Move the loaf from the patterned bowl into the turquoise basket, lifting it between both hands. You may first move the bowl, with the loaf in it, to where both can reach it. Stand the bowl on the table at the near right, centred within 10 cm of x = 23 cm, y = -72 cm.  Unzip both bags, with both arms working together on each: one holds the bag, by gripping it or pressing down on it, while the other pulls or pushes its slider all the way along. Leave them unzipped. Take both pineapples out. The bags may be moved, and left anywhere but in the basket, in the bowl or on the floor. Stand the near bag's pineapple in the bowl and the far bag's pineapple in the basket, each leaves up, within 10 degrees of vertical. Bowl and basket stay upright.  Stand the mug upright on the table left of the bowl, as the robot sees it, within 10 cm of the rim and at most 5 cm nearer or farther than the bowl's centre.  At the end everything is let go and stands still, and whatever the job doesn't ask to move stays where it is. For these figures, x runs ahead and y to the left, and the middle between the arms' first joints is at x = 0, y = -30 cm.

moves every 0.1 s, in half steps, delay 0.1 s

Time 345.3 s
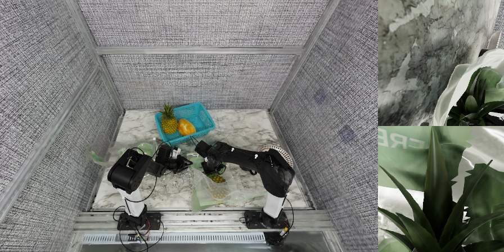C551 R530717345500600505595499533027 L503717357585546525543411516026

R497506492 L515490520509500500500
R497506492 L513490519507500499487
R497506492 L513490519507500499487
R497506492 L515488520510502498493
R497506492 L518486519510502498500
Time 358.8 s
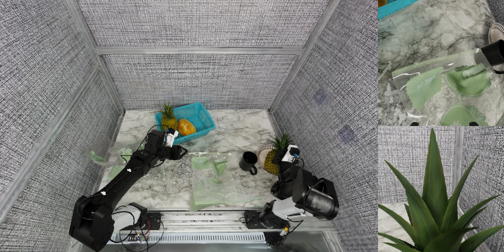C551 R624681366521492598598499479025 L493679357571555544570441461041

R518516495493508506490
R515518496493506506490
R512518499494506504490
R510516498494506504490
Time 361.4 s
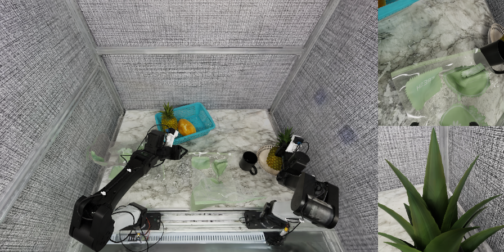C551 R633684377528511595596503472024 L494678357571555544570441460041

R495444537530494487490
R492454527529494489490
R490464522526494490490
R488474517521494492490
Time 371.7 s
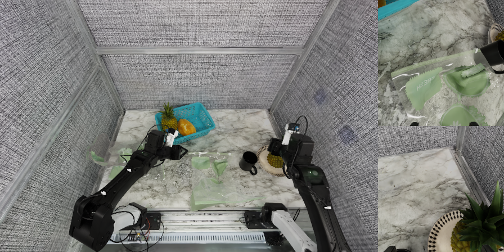C551 R604654356524550583596497474070 L494678357571555544570441460041

R490418502525516502500
R491422505526514505500
R492420508528512506500
R491414509530512507500
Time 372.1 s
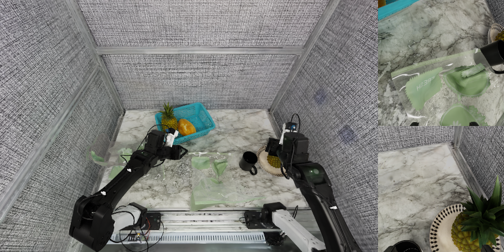C551 R601653354528553580595494471070 L494678357571555544570441460041

R488414512532510507500
R488416512532510507500
R494420515532508507500
R497422516534508508500
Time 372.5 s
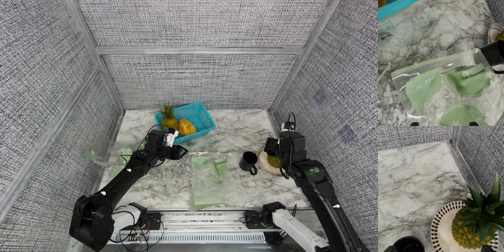C551 R599652353529554579595493469070 L494678357571555544570441460041

R501424518534508508500
R498424519534506508500
R496424520535504509500
R495422522535504509500
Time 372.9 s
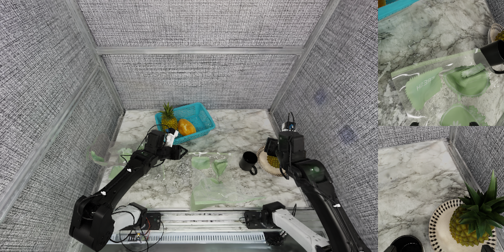C551 R600652352531555578594492468070 L494678357571555544570441460041

R495422522536502507500
R494422524536502507500
R495422522536502507500
R494424524536502507500
R494424524536502507500
R494424524534502506500
R494424524534502508500
R494424524534502508500
R494422524536502507500
R500500500500500500500
hold
R498494504
R493472516515500505500
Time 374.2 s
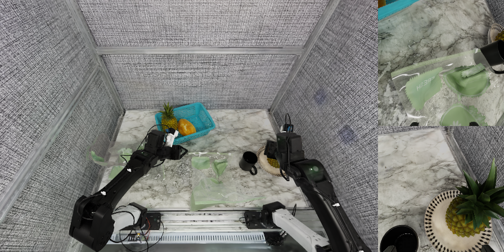C551 R601657349532562572594487469070 L494678357571555544570441460041

R492456523524500506500
R492452527526500505500
R492450527528500506500
R492448529528500506500
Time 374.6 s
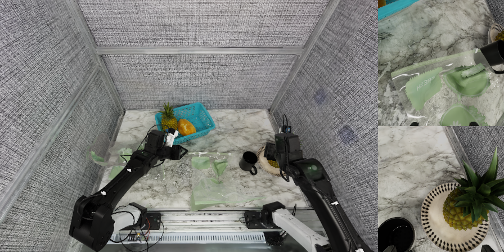C551 R601658348533563570594486469070 L494678357571555544570441460041

R492448529528500506500
R492450529528500506500
R494448528530500507500
R494448528530500507500
R492448529528500506500
R491448531528500506500
R491448531528500506500
R492444529530500507500
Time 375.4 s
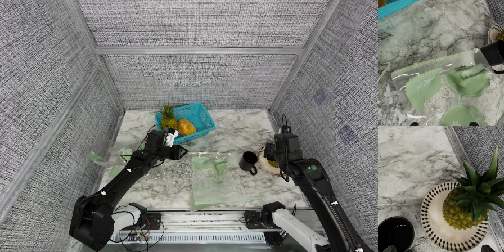C551 R601659348533564570594485469070 L494678357571555544570441460041

R493444530530500507500
R493444530530500507500
R491446531530500507500
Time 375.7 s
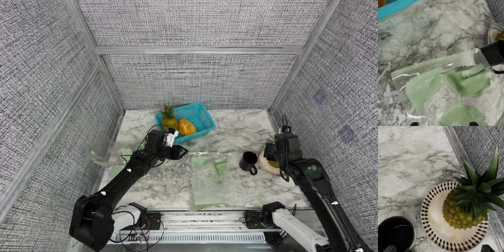C551 R601659348533564570594485469070 L494678357571555544570441460041

done
